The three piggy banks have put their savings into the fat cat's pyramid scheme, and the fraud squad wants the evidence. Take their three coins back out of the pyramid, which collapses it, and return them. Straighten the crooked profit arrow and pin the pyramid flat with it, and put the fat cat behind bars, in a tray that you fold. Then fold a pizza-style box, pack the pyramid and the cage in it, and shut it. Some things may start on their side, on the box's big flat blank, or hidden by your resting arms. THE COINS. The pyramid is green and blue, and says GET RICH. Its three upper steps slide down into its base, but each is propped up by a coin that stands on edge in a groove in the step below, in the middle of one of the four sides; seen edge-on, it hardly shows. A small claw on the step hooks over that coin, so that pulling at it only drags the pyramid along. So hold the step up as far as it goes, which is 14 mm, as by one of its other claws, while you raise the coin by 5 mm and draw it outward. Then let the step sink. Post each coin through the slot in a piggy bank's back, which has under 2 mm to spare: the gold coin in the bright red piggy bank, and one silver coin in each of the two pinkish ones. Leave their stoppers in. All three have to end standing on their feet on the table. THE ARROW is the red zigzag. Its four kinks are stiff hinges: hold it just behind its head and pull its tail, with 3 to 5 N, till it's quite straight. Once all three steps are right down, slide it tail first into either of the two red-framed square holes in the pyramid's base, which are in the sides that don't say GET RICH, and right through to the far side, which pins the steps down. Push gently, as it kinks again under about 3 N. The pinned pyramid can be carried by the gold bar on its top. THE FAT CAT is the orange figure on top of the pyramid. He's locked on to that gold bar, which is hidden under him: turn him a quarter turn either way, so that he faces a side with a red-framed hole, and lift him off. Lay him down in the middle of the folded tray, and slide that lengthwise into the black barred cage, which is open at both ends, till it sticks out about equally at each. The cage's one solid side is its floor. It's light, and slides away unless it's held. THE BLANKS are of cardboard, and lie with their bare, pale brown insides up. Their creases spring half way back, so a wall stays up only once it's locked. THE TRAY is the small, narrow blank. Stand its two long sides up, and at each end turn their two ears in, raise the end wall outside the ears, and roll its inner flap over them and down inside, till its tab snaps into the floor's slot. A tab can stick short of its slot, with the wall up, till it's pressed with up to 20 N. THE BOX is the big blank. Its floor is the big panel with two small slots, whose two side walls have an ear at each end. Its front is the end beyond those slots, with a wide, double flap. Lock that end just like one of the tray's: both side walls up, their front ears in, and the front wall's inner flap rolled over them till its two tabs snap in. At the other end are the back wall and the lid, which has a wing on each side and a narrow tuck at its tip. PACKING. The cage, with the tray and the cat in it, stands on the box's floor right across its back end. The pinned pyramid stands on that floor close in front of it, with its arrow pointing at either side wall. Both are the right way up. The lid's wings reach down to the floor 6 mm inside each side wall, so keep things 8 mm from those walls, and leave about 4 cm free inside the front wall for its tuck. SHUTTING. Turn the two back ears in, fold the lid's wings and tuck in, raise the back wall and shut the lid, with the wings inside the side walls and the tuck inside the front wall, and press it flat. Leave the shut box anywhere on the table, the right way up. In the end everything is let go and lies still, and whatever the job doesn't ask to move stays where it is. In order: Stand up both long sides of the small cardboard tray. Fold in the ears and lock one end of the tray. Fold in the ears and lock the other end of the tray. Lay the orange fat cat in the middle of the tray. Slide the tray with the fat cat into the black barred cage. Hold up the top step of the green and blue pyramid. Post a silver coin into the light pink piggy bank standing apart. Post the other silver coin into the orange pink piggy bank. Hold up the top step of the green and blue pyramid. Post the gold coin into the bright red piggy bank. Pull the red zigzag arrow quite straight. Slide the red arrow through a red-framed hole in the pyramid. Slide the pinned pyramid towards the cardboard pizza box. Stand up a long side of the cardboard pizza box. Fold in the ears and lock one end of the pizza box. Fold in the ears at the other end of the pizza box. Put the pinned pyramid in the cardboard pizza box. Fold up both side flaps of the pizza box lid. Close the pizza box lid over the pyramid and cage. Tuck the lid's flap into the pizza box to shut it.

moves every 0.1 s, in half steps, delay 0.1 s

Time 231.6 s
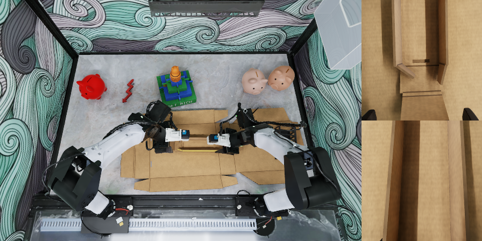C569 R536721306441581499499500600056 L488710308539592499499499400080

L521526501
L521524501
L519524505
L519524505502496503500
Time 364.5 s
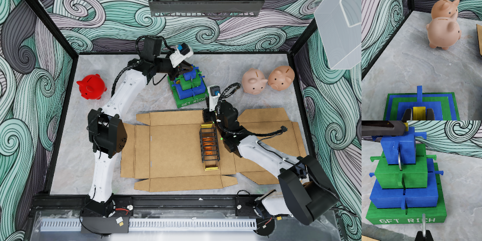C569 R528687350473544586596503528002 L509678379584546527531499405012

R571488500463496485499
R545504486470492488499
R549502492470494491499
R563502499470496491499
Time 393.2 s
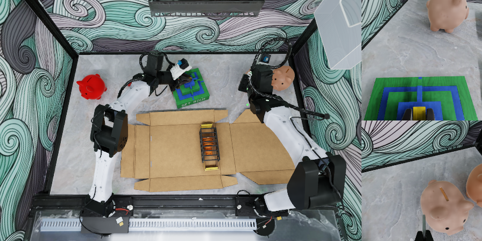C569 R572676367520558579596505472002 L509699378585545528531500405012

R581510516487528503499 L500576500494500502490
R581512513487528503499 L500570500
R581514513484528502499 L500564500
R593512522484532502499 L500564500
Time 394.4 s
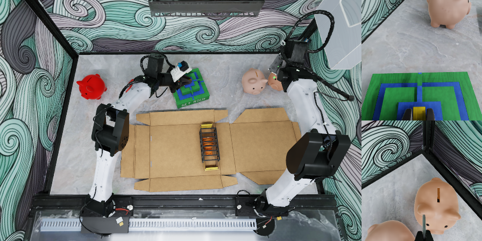C569 R607674378542566562580504441002 L509701378585545528531500405012

R556558510486518501499 L500556503496500501514
R546562507490514500499 L500554503
R533554510492510499499 L500552503497500502516
R530544512496510498499 L498554501495498504505
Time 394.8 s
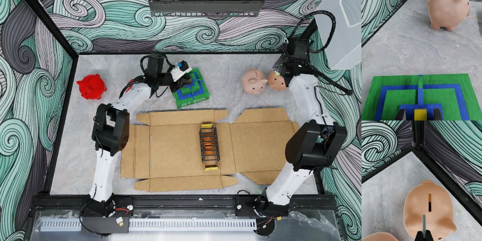C569 R612682380544569557578502437002 L509701379586543528531501405026

R525530509497508500499 L488540497494498505500
R522518506499508498499 L479524493491498505500
R522514503499508498499 L467500487491498505500
R520514502499508498499 L460472481492500506500
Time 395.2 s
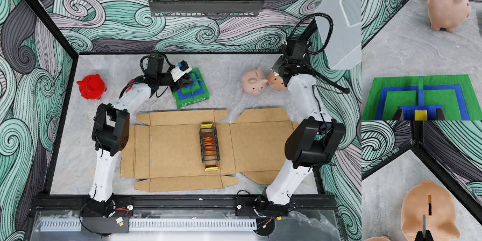C569 R613683381544569557578502437002 L509701378586544527530500405028

R518516501497508500499 L454452483495498504500
R520516500496508498499 L446434486
R520516500496508498499 L441434483
R520516500496508498499 L447454481496500505500
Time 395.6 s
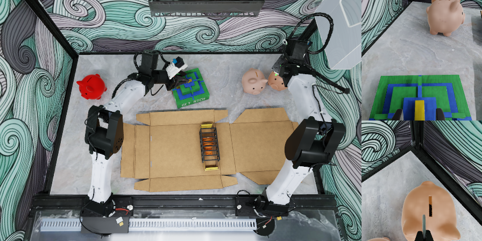C569 R613683381544569557578502437002 L503689377586543529532500405028

R520516500496508498499 L442464477493502508500
R520516500496508498499 L442474474493502508500
R520516500496508498499 L445478475493502508500
R517514499497506500499 L456482479495502506500
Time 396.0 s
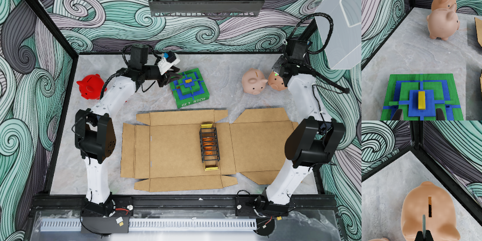C569 R614684382545569556577502436002 L496681375585543529532499405028

R510508497 L462486481496502505500
R505502496 L468492482496502505500
L469494483496502505500
L471494485496500505500
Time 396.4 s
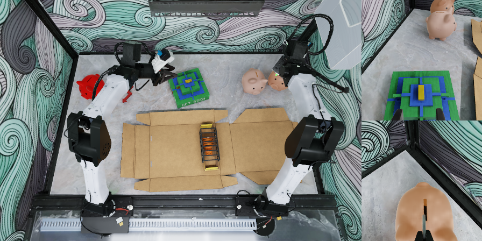C569 R615685381546570555576501435002 L492677373585544528531499405028

L473494488
L477498490
L478500492
L478500492
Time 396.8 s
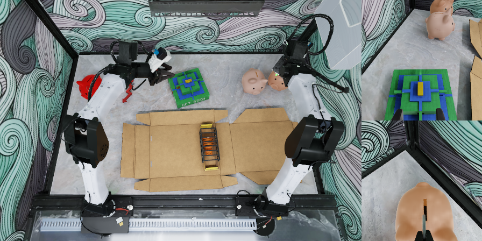C569 R615685381546570555576501435002 L490675372585544528532499405028

L477496493
L479494493
L482494494
L486496495
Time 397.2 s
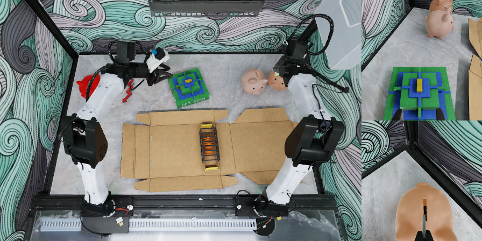C569 R615685381546570555576501435002 L488674371585545527532497405028

L489498496
L489500499
L489500499
L489500499
L489500499
L489500499
L489500499
L489500499
L489500499
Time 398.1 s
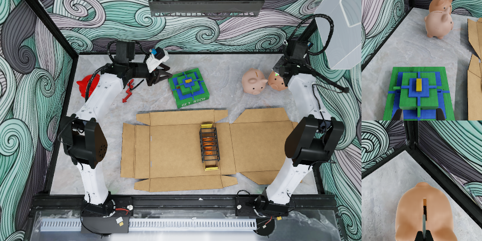C569 R615685381546570555576501435002 L488674371585545527532497405028

L490500500
L494498499
hold
hold
